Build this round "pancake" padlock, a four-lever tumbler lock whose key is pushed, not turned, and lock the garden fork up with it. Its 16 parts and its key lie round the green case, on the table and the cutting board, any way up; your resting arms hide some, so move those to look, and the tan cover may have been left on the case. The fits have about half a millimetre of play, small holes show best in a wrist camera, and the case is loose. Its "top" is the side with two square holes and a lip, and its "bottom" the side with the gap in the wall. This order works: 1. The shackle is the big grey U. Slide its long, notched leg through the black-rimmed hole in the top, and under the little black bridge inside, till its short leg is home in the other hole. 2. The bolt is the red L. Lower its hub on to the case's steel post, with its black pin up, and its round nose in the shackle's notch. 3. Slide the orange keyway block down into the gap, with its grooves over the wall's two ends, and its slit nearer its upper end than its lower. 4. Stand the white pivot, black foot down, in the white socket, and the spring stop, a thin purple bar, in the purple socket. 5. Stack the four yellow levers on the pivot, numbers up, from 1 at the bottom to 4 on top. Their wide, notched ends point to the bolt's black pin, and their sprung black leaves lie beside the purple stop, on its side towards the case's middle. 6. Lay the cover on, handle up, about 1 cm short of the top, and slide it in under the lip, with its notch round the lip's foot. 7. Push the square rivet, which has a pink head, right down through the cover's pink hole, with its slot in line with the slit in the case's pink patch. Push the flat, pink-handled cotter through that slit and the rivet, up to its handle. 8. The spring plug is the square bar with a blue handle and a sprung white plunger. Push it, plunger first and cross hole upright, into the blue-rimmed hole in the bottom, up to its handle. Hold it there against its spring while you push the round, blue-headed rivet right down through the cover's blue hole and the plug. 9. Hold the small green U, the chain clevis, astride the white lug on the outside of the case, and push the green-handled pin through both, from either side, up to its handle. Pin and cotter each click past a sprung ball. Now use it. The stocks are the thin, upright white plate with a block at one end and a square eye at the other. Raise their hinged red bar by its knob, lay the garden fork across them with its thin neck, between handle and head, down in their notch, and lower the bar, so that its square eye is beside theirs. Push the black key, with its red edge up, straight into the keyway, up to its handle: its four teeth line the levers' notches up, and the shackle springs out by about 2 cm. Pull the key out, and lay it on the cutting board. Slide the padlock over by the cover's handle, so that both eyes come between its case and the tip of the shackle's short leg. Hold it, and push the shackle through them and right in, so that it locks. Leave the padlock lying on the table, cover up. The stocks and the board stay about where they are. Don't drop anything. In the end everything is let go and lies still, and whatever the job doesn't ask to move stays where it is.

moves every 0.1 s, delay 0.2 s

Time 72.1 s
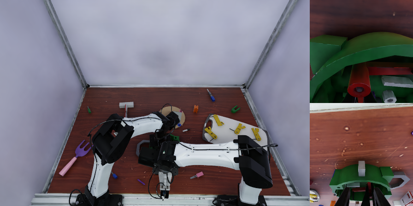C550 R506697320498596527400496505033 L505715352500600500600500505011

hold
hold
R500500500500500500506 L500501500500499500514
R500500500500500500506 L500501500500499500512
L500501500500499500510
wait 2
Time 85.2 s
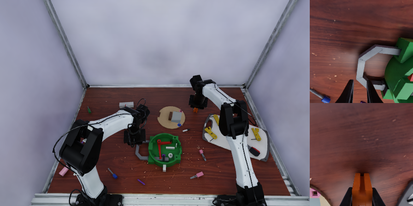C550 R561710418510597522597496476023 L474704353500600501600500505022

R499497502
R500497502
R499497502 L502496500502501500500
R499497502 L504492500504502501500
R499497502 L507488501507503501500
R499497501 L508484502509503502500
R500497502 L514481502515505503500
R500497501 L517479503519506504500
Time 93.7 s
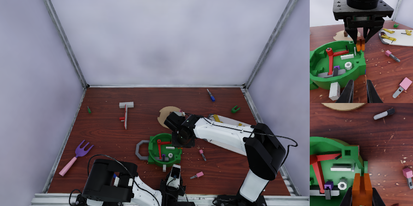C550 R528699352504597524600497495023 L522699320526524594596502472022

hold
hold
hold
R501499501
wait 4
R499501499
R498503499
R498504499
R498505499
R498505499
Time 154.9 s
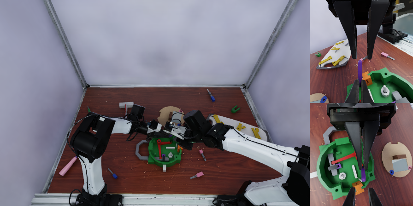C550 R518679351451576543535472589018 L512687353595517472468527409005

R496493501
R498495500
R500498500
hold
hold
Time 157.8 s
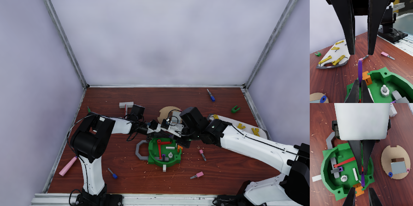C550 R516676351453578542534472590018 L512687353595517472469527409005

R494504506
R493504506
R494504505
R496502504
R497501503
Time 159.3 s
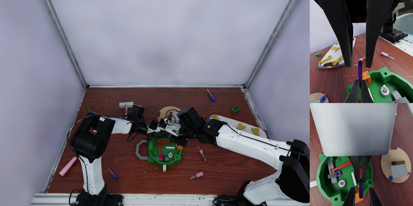C550 R513677353452576543535472589018 L512687353595517472469527409005

R501502499
R501501499
hold
hold
R500500499500500500483
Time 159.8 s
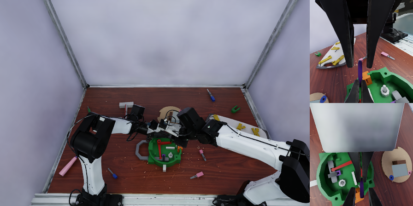C550 R513678353452577543535472590018 L512687353595517472469527409005

R500500499500500500483
R500500499500500500496
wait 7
L500500501500500500528
L500500501500500500528
L500500501500500500520
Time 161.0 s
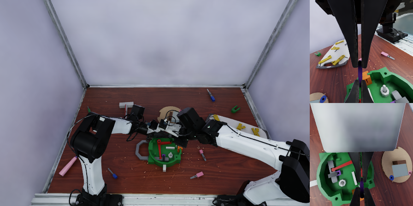C550 R513678353452577542535472590004 L512687353595517472469527409012

R500498501
R500498501
R500498501
R500498501
R500498501
R500498501 L494499502
R500498501 L488498504
R500498501 L482496505
R500498501 L479496505
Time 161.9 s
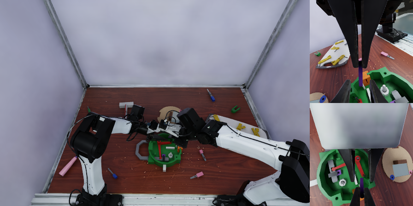C550 R514679352452577542535472590004 L511687353595518473469527409032

R500498500 L479497501
L480498498497502499500
R500498501 L471504494494498500500
R500498501 L462507491492494500500
R498500500500499499497 L456510486490490501500
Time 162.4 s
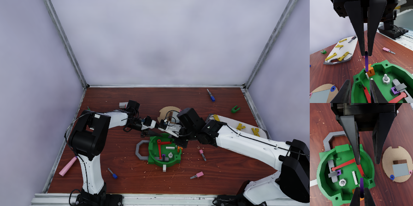C550 R514679352452577542535472590004 L503685358595520475470530410032

R497502499499499498497 L456510480490488501500
R496503498498498497497 L460506477491489500500
R494507496496496496497 L463502477494488500500
R492511496495495494497 L464504476494487500500
R491515494493495493497 L466506473493487501500
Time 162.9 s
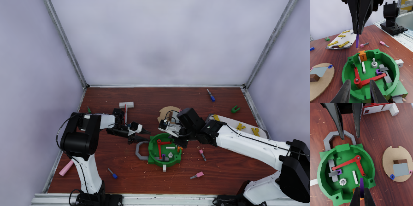C550 R513678352453578542534473590004 L486690354597521489485520403032

R490520490491493490497 L469507472493486501500
R489523487489491489497 L471510470492486501500
R490523487489490489497 L476511470492487501500
R491526483487489487497 L479512469492487501500
R492527481487489487497 L482512467492487501500
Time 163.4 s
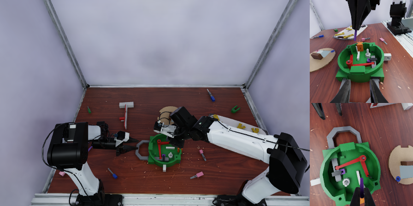C550 R510684351459585532527477594004 L473694343597521508505511401032

R493524482488490488497 L486511470493489501500
R496526480487490488497 L491509475494491501500
R497525481487491488497 L495507478494493500500
R497524481487491489497 L497506480494494500500
R498520483489492491497 L498505485495496500500
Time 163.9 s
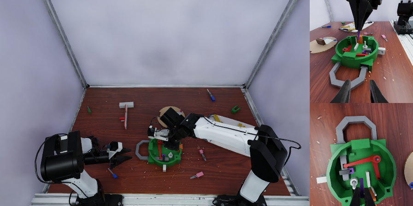C550 R506691347469593518516486598004 L467697334595523521521505402032

R501518485491494494497 L500503490496498500500
R501517488493495496497 L501502492497499500500
R500517490494496497497 L501501493497500500500
R500519490495496496497 L501501493497500499500
R500521490495496496497 L501501494496500499500
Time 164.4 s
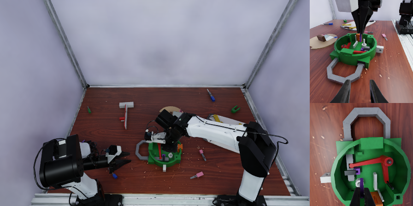C550 R506695345473596511511492599004 L467698332594524524524504403032

R500521491495496496497 L501501495496499499500
R501520491495497497497 L501501495496500499500
R502518492495497497497 L500501497
R502516491495497497497
R503515491495497497497
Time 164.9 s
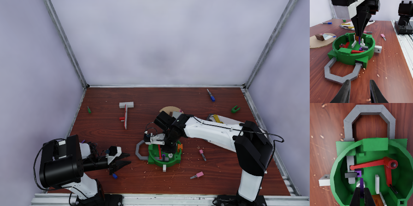C550 R505698345474596510510492599004 L467698330594524523524501403032

R503515491495497497497
R503515491495497497497 L499499502
R503515491495497497497 L499499502
R503513492496498497497 L500500501
R502508494497498498497
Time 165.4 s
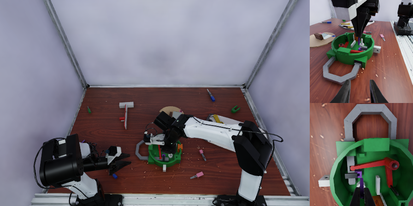C550 R505699344475596508509494599004 L467698330594524523524501403032

R501503496
R501500498
hold
hold
hold
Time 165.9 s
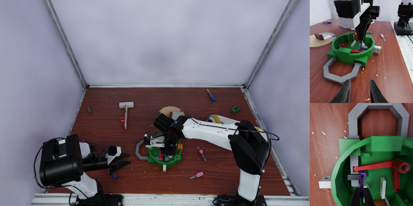C550 R505701342476597505507496600004 L467698330594524523524501403032

hold
hold
hold
hold
hold
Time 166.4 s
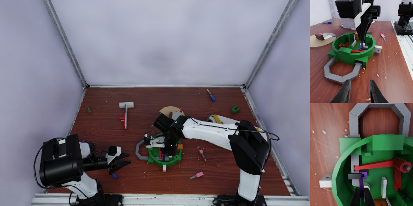C550 R506702342476597505507497600004 L467698330594524523524501403032

R498501502501501499497
R496503503501501497497
R495503504501501497497
R495503504501501497497
R497503504
R498503504
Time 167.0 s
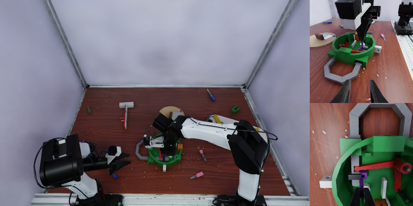C550 R505702342478597505506496600004 L467698330594524523524501403032

R498503504
R498503504
R498502504
R499502503
R499502503
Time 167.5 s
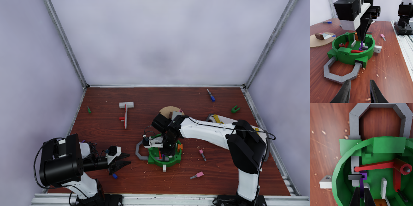C550 R505702342479598505506497600004 L467698330594524523524501403032

R499502503
R499502503
R499502503
R500502502
R500502502
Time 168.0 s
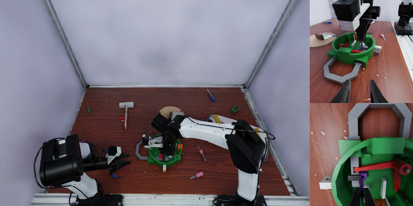C550 R505702342479598505507496600004 L467698330594524523524501403032

R499502502
R499502502
R500502501
R500502502
R500502502
R499502502
R500502502
R500503502
R500504502501500500497
R500504502
R500504502
R501503501
R503501499
R503500499
R503501498
R503501499
R503500499
R503500499
R503500499
R503501498
R503501498
R503501498
R502500498
R502499497500499501497
R502499497
R502499497
R502499497
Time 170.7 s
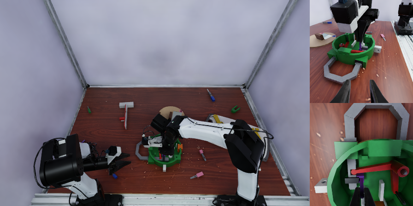C550 R504703344479598507507494600004 L467698330594524523524501403032

R502499497
R502499497
R502499497
R502499497
R502499497
R502499497
R502499497
R502499497
R502499497
R502499497
R502499497
R502499497
R502499497
R502499497
R502499497
R502499497
R502499497
R503499498
R503499498
R503499498
R503499498
R503499498
R503499498
R503499498
R503499498
R503499498
R503499498
R503499498
R503499498
R503499498
R503499498
R502498497
R502497497
R502497497
R502497497
R502497497
R502497497
R502497497
R502497497
R502497497
R502497497
R502497498
R501497498
R501497498
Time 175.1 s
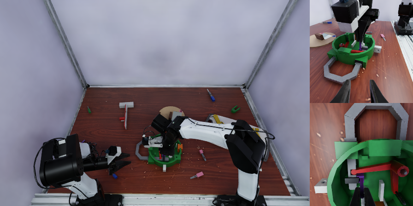C550 R504703344478597507507494600004 L467698330594524523524501403032

R501497498
R500497499
R500497499
R499497499
R499497500
R499497500
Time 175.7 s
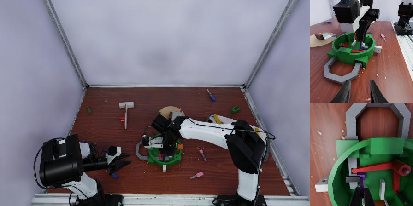C550 R505703343479598507506494600004 L467698330594524523524501403032

R498497500
R499499500
R499500500
R500501500
R500503500
R500504500500501500497
R500506500
R500505500
R500505500
R500505500
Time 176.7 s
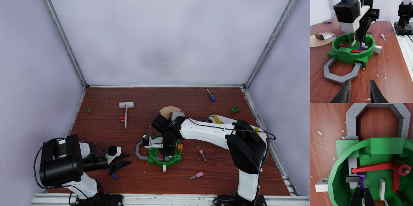C550 R505703343479597507506494600005 L467698330594524523524501403032

R500505500
R500505500
R500504500
R500504500
R500504500
R500504500
R501504500
R501504499
R501504499
R501504499
R501501499
R500498499
R500495499
R499492500
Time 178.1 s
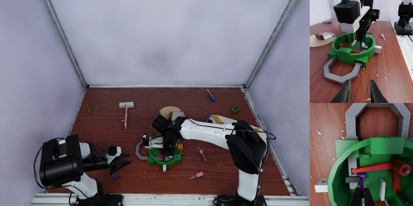C550 R505703343479597507507494600004 L467698330594524523524501403032

R499492500
R499492500
R499492500
R499492500
R498492500
R498494500
R497496501
R496498502
R495497504502499503497
R495497504502499503497
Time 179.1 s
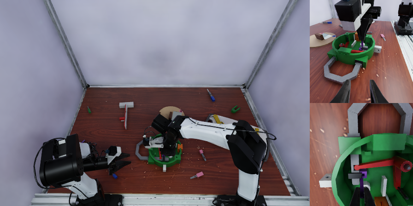C550 R506702342481598506507496600004 L467698330594524523524501403032

R495498504502499503497
R496498504
R497498504
R498498503
R499499502
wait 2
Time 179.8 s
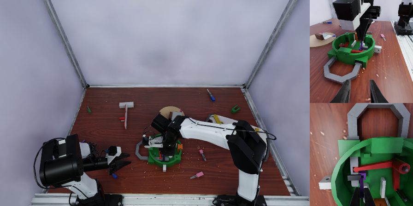C550 R505701343479598506507495600004 L467698330594524523524501403032

hold
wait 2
R502502501
R502504502500501500497
R502504501
R502505500
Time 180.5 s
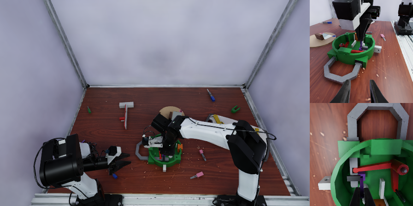C550 R504701343478597507506494600004 L467698330594524523524501403032

R503505500
R504505499
R504505499
R504505499
R504505499
R503504499
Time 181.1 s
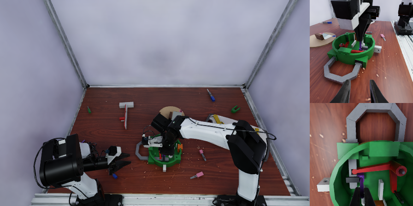C550 R504701343478597507506494600004 L467698330594524523524501403032

R502503500
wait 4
R500502500
R500504500
R500506500
R501507500
